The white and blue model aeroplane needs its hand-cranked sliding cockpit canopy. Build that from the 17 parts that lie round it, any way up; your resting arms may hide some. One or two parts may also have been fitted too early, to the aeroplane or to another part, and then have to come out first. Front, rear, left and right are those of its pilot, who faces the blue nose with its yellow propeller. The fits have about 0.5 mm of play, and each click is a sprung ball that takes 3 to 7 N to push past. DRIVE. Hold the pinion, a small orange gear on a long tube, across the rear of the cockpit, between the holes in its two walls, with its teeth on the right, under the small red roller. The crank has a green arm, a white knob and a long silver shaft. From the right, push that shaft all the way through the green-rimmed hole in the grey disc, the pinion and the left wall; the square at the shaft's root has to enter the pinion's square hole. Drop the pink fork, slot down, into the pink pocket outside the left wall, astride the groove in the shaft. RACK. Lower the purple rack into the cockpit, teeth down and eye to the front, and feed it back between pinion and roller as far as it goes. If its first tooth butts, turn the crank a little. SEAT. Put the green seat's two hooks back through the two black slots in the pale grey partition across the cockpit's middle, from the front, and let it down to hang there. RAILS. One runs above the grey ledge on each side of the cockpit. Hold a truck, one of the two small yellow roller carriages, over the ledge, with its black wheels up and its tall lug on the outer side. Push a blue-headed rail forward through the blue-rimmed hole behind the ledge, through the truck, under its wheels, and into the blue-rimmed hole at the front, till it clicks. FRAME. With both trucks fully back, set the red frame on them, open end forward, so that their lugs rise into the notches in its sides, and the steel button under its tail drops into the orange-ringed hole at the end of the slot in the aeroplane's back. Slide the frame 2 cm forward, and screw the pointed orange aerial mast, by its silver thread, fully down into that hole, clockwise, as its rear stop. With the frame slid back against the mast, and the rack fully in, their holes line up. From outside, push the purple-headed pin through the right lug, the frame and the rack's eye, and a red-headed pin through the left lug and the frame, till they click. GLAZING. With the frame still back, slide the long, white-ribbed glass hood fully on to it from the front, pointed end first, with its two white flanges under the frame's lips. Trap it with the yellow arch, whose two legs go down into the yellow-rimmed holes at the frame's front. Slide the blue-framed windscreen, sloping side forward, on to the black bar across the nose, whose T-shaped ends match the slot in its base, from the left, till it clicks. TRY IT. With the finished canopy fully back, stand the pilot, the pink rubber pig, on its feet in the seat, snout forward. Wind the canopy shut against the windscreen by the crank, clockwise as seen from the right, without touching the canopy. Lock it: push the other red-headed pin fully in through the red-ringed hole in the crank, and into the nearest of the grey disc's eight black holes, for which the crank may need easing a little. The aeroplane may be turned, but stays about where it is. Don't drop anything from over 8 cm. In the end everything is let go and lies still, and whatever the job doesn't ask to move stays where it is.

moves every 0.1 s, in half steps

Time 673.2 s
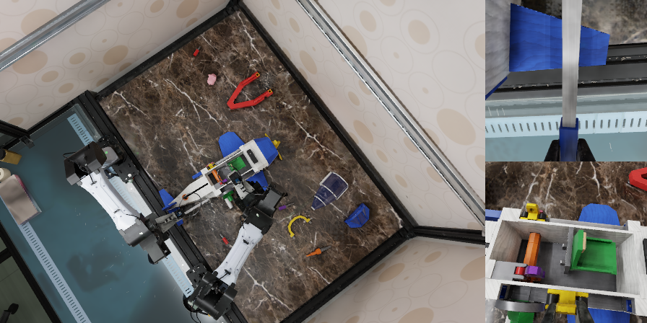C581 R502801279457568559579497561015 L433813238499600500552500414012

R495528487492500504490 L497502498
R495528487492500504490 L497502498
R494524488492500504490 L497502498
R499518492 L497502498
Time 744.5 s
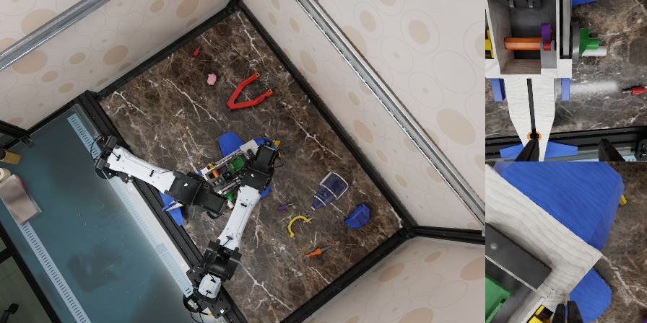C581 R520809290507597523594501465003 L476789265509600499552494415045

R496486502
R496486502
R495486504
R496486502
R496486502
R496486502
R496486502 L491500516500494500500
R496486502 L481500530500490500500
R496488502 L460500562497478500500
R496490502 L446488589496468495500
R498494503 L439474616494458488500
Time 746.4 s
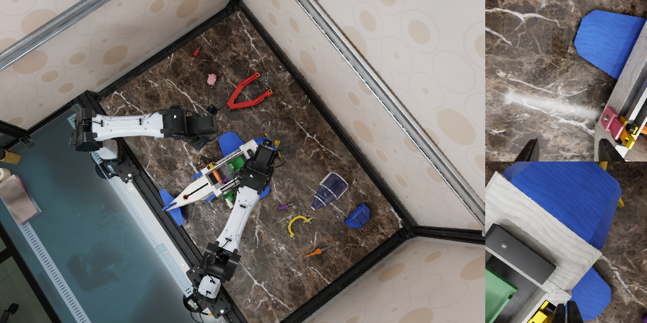C581 R520807291508597524594501465003 L470798319513599505576493435045

L583540638524526483500
R498504499 L585534642526526481500
R500504500 L589526643527524480500
R500504500 L594520646527524475500
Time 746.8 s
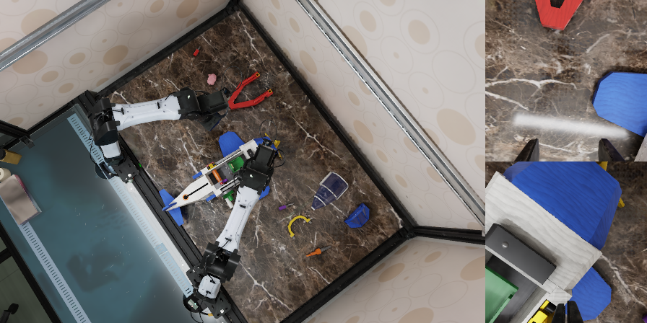C581 R520807291508597524594502465003 L480807339517598510570495429045

L596516645527524475500
L594518646529524477500
R500504500 L594518646529522477500
R500504500 L586514633526522477500
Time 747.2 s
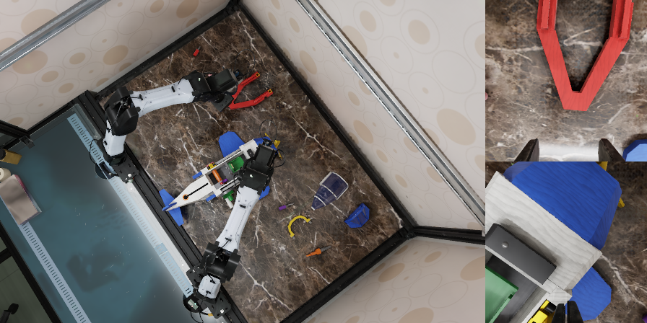C581 R520807291508597524594502465003 L492814361525595518564497423045

L579510620524520480500
L564498593520516482500
L556492570516514484500
L538486540512510487500
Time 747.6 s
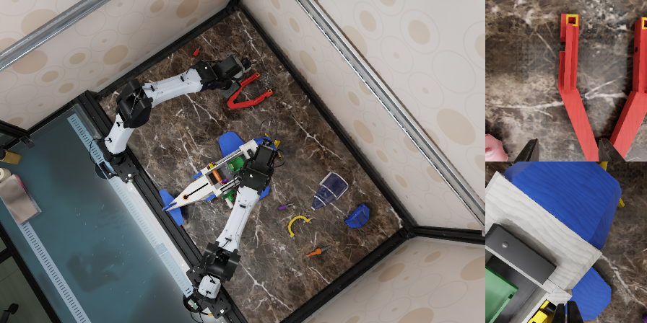C581 R520807291508597524594502465003 L499817374531592523559500420045

L529484525508508489500
L520484517507506490500
L518484516507504490500
L516484516507502490500
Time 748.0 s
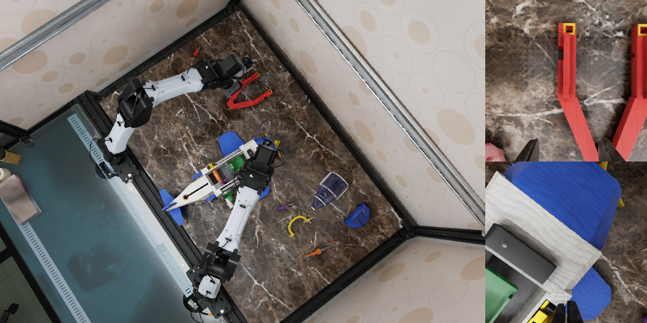C581 R520807291508597524594502465003 L500817375532592523558501418045

L516486516506502492500
L514486515506502492500
L514486515506502492500
L514486515504502491500
L514486515504502491500
L514486515504502491500
L514486515506500492500
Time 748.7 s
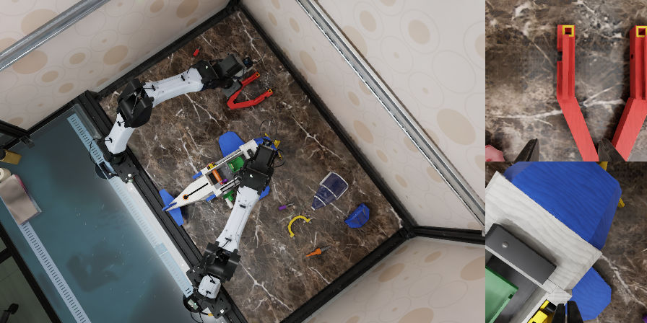C581 R520807291508597524594502465003 L500817375533592523557500418045

L514486515506500492500
L511488513505500493500
L509488511503500495500
L509490511503500495500
L509490511503500495500
L507490510503500495500
L507490510503500495500
L507490510503500495500
L507490510503500495500
L507490510503500495500
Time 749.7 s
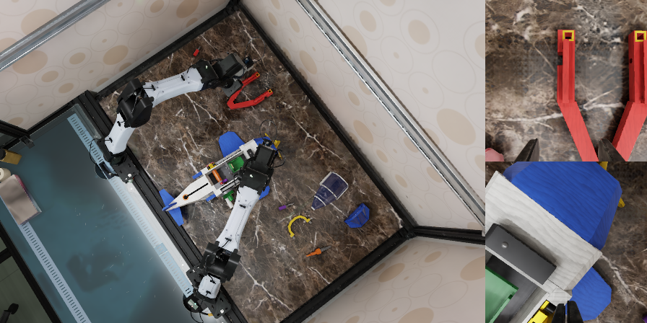C581 R520807291508597524594502465003 L501817375534591524557500418045

L507492510
L507492507
L507492505
L505494503
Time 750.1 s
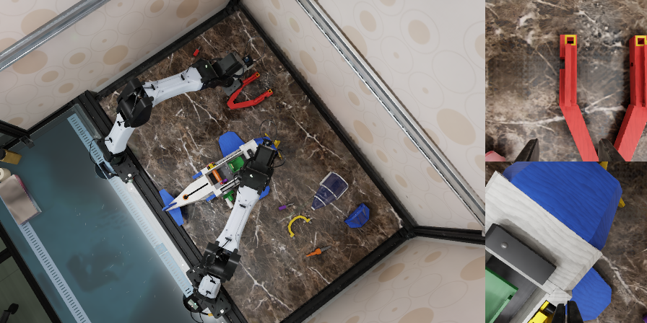C581 R520807291508597524594502465003 L501816376535591525557500418045

L506494502
L503496502
L503496502
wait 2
R497508498
R493516495500500497500
R493516493
R495508494
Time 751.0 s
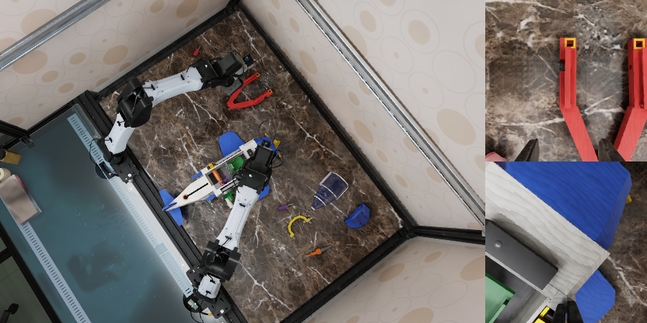C581 R519810290508597523594501465003 L502815377535590525557500418045

R500492500
R502488501
R502488501
R502488501
R502488501
R502488501
R502488501
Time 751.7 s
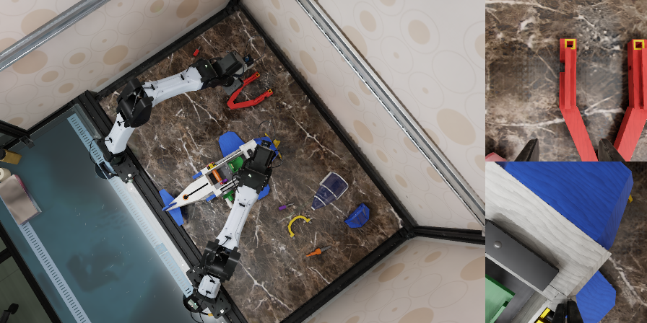C581 R519810290508597523594500465003 L502815377535590525557500418045

R501490498
R500490497
R498490496
R498490496
R498490496
R498490496
R498490496
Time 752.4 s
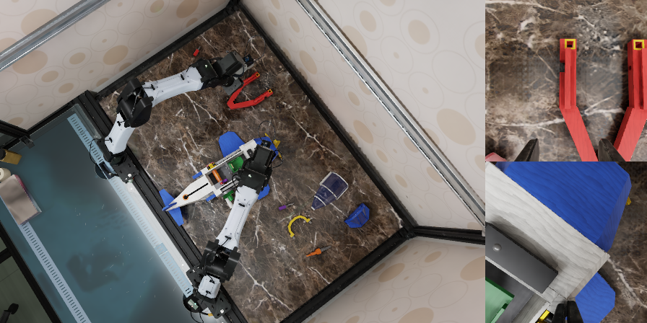C581 R519810290509597524594500465003 L502815377536590525557500418045

R498490496
R500490497
R500494497
hold
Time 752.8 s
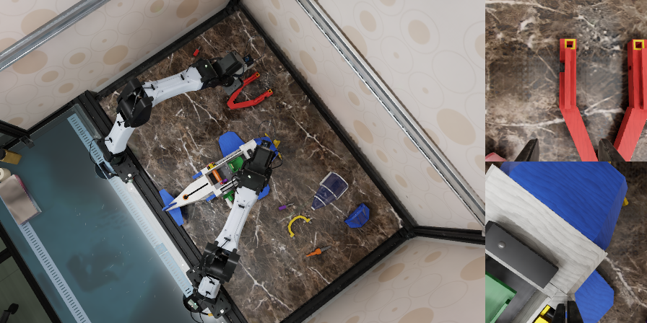C581 R519809290509596525594500465003 L502815377536590525557500418045

hold
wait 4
R498502496
R495502494
R490504493
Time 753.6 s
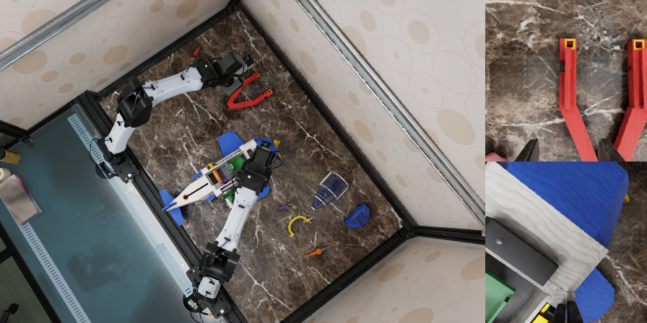C581 R519810289509597523594500465003 L502815377535590525557500418045

R486502492
R488498496
R488498499
R490498500
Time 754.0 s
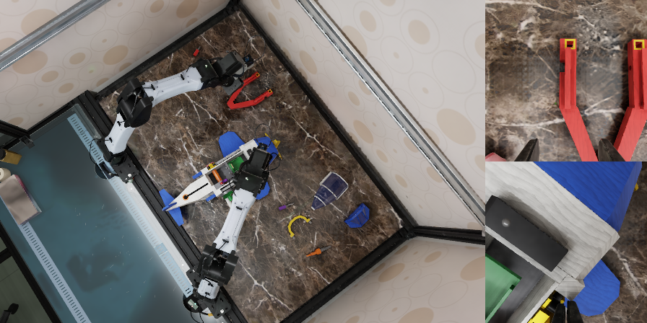C581 R516810287508597522594500465003 L502815377535590525557500418045

R488500499
R493500503
R493498503
R493498503
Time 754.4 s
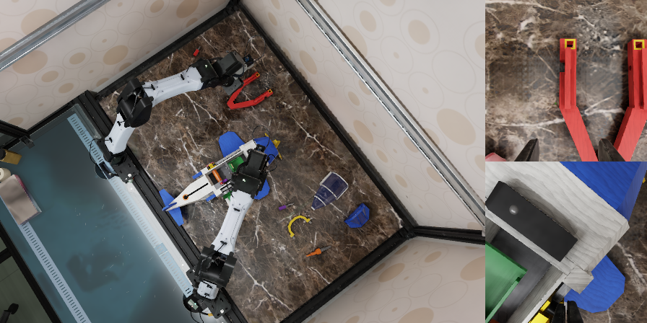C581 R514811286508597522594500465003 L502815377535590525557500418045

R490498500
R493496503
R493496503
R492498501
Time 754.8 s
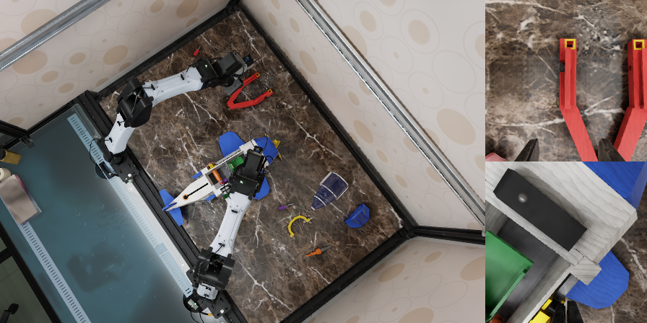C581 R513810285508597523594500465003 L502815377536590525557500418045

R490500497
R492500501
R493498503
R493498503
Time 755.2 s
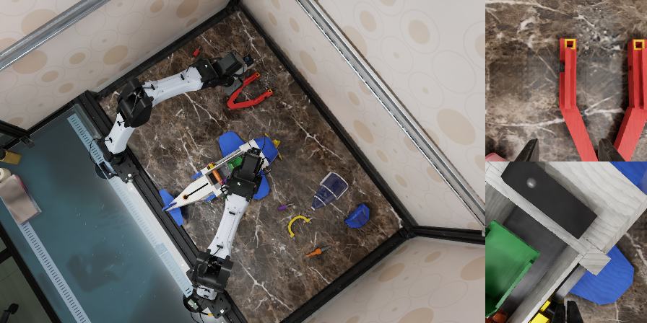C581 R511811284508597522594500465003 L502815377536590525557500418045

R488498499
R492496501
R492496501
R493498503
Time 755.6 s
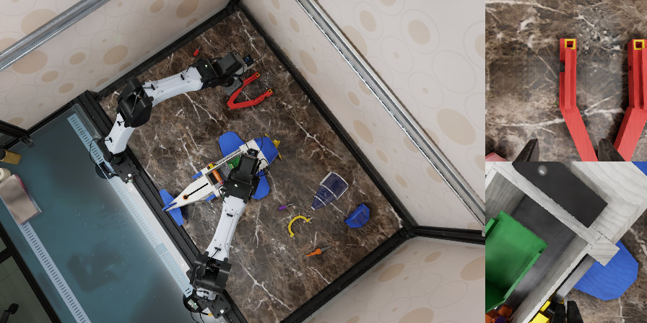C581 R509810283508597523594500465003 L502815377536590525557500418045

R490500497
R492500501
R492498501
R493498503
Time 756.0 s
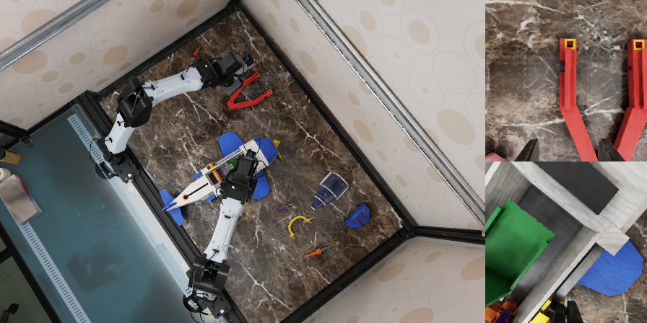C581 R507811281508597523594500465003 L502815377536590525557500418045

R490498500
R492498501
R492498501
R493500500
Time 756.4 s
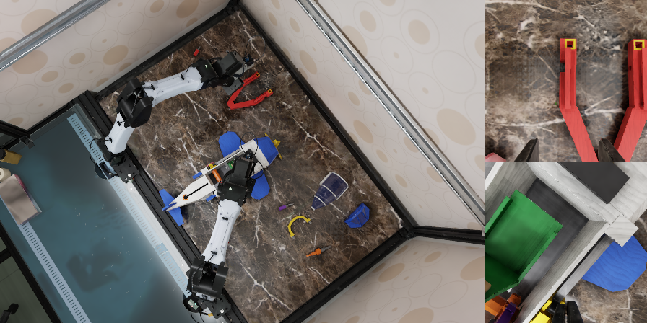C581 R505810280508597523594500465003 L502815377536590525557500418045

R490500497
R493500500
R492498501
R492498501
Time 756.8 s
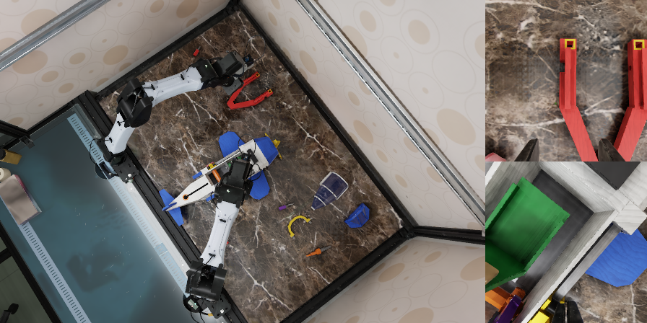C581 R503810279508597523594500465003 L502815377536590525557500418045

R488500499
R493500503
R493500503
R492500501
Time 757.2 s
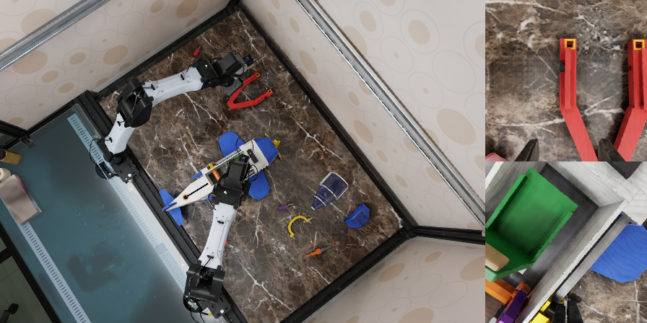C581 R501810278508597523594500465003 L502815377536590525557500418045

R490500497
R492500501
R493500503
R493500500
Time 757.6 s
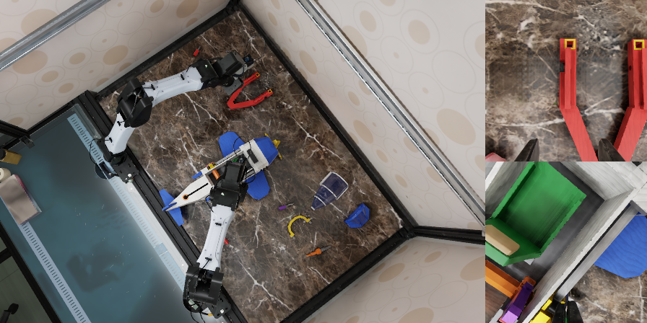C581 R499810277508597523594500465003 L502815377536590525557500418045

R490502497
R493500500
R493498503
R492500501
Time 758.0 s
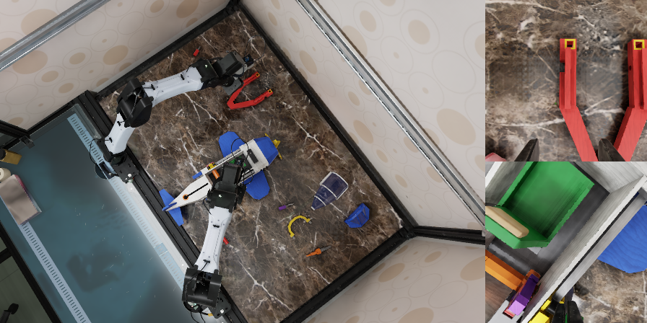C581 R497810275508597523594500465003 L502815377536590525557500418045

R488500499
R493500500
R493500500
R493502500
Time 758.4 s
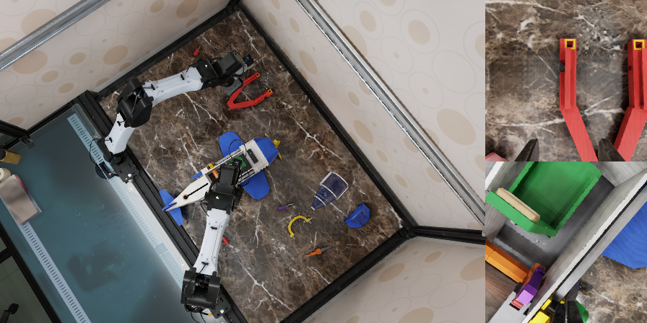C581 R495810274508597523594500465003 L502815377536590525557500418045

R493502500
R493502503
R495500504
R497502505
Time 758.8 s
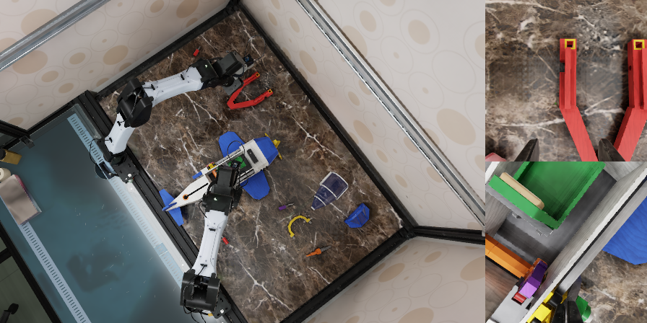C581 R494810273509597523594500465003 L502815377536590525557500418045

R495502507
R497502508
R497502508
R497502508
R497502508
R497502508
R497502508
R497502508
R498502506
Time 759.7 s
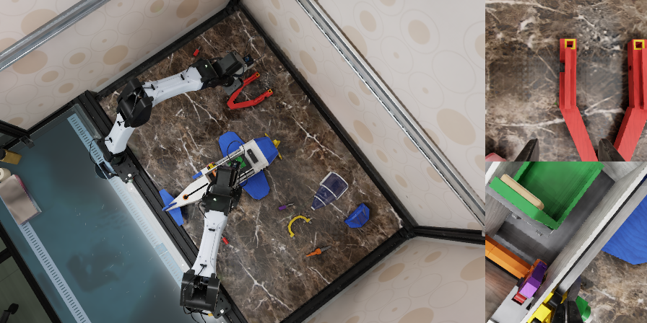C581 R495810274510597523593499464003 L502815377536590525557500418045

R497502505
R498502503
R498502503
R498502503
R498502503
R498502503
R498502503
R498502503
R496502502
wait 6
R500494503 L503510502
R502488504 L508520506500500497500
R507470505 L515532510
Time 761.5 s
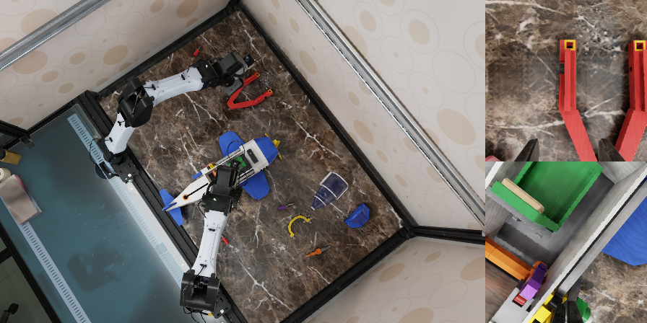C581 R495810274510597524593499464003 L503817377536590525557500418045

R510454507 L516542512
R514434483505496511500 L513536509
R518426451506490519500 L511524508
R506438396514482532500 L508506506
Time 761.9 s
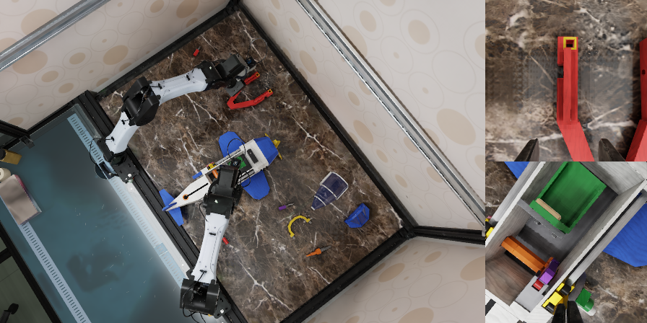C581 R495802274503595530594508467003 L504823378535590524557500418045

R497444360522476541500 L508496506
R463464343535466544500 L507494505
R440472354546460545500 L505496503
R428480384552460537500 L503498502
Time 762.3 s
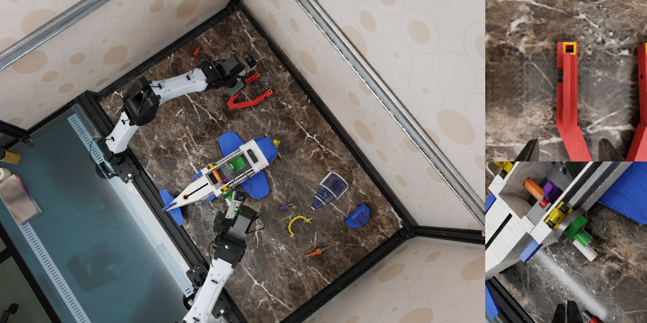C581 R492796250480586546592532480003 L505822378536590525557500418045

R429480410557462531500
R439484441548468522500
R453486459540474516500
R468488479525482510500
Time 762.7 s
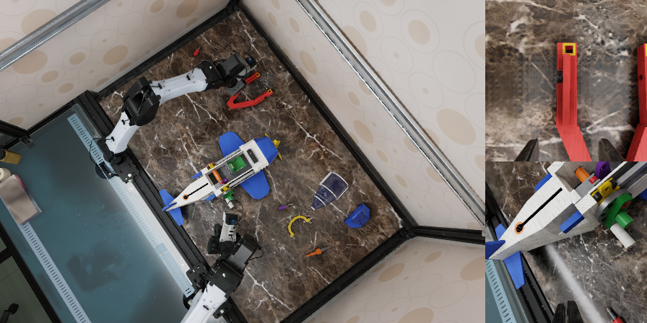C581 R484795240465571561590544500003 L505822378536590525557500418045

R482492487514488505500
R491494491505494503500
R497498490
R500500490
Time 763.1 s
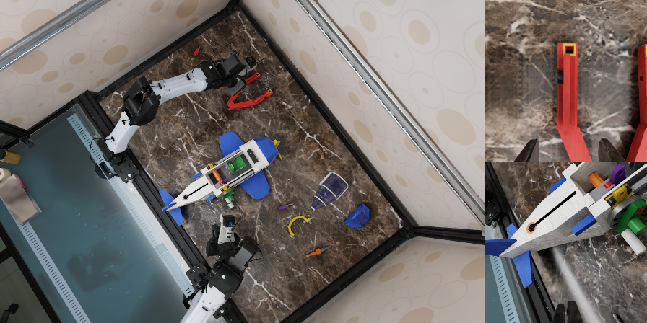C581 R482794240461567563589545506003 L505822379537590525557499418045

R500500490
R500500490
R500502490
R500502490
R500502490
R501502488
R500502490
R500502490
R500502490
R500502490
R500502490
R500502490
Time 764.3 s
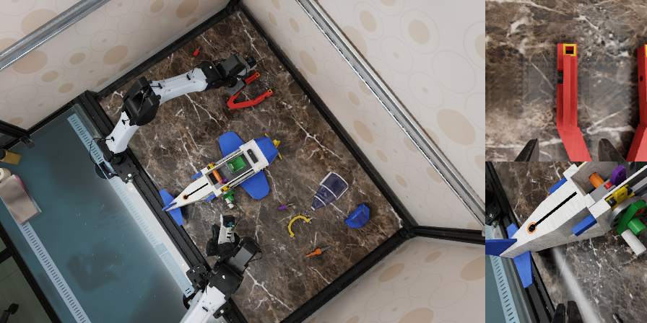C581 R482794240461567563589545506003 L505822379537590525557499418045

R500502490
R499502492
R497500493
hold
